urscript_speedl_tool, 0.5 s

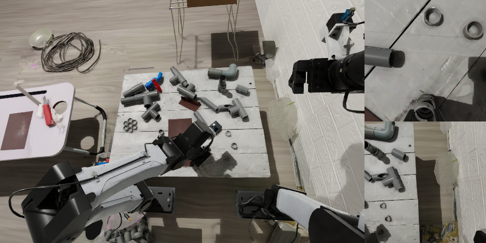R 267 395 260, 1 89 45, 100 1 -5, 95. L 6 663 184, 38 88 30, 62 0 -79, 20. Camera 700, -10 91 40, 99 11 0

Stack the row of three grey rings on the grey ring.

speedl(in_tool([0.000, 0.000, 0.000, 0.00, 0.00, 0.00]), a=5) # right
rq_move(0) # right
speedl(in_tool([-0.002, 0.000, 0.004, 0.00, 0.00, 0.00]), a=5) # left
rq_move(209) # left
